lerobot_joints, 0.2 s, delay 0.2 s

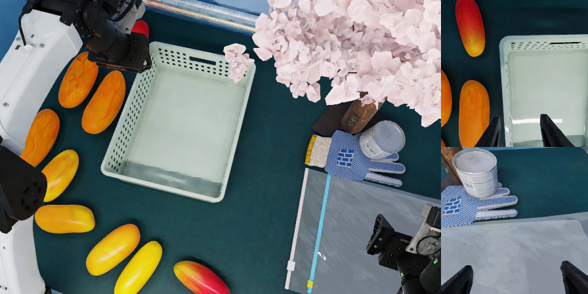R joints -1 86 26 24 -2 0, 371 -309 59, 81 1 -59, 1 -100 -1, 92. L joints 1 128 127 -69 5 -4, 509 302 156, 33 -8 -94, 5 -99 10, 43. Camera 161 6 762, 35 11 -93, 31 -95 0
{"right_j1.pos": -1.1, "right_j2.pos": 85.6, "right_j3.pos": 25.6, "right_j4.pos": 24.5, "right_j5.pos": -2.2, "right_j6.pos": -0.2, "right_grip.pos": 100, "left_j1.pos": 1.2, "left_j2.pos": 128.4, "left_j3.pos": 126.6, "left_j4.pos": -69.4, "left_j5.pos": 5.3, "left_j6.pos": -3.5, "left_grip.pos": 47}

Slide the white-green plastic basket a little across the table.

{"right_j1.pos": -1.1, "right_j2.pos": 85.6, "right_j3.pos": 25.6, "right_j4.pos": 24.5, "right_j5.pos": -2.2, "right_j6.pos": -0.2, "right_grip.pos": 100, "left_j1.pos": 2.2, "left_j2.pos": 134.7, "left_j3.pos": 133.9, "left_j4.pos": -70.8, "left_j5.pos": 4.5, "left_j6.pos": -4.4, "left_grip.pos": 46}
